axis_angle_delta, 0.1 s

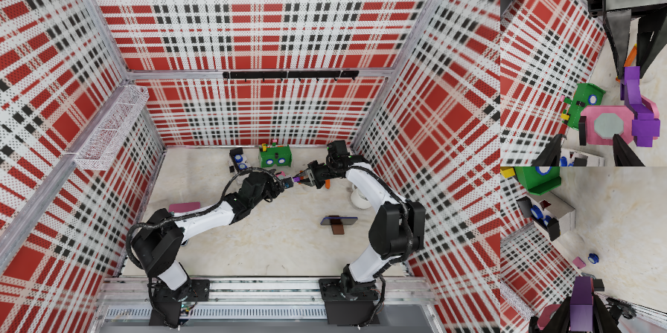R 376 -150 197, 23 72 -66, -66 -38 -65, 18. L 359 -49 236, 77 -58 -28, -55 -38 -74, 50. Camera -122 51 885, 63 0 -77, 0 -100 0

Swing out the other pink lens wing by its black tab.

right position: 0.1 0.1 0.2; rotation: -0.18 -0.84 0.51 3.0; gripper: 0.3
left position: -0.9 0.4 1.2; rotation: -0.98 -0.21 -0.03 2.8; gripper: 5.0
